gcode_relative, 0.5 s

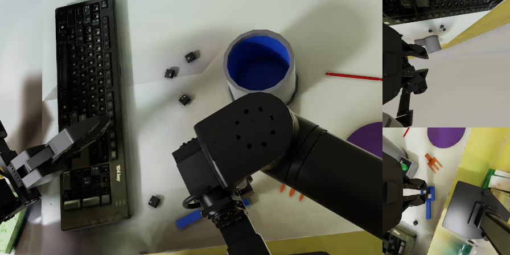R 257 -121 37, 5 2 -100, -34 94 0, 8. L 389 67 150, 35 -90 26, -36 12 92, 32. Camera 117 -222 849, 31 18 -93, -9 -97 -22

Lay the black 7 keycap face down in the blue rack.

T1 G91 G1 X0.1 Y-0.3 Z-6.2 A0.0 B0.0 C0.0 S2.8
T2 G91 G1 X0.0 Y0.0 Z0.0 A0.0 B0.0 C0.0 S32.3
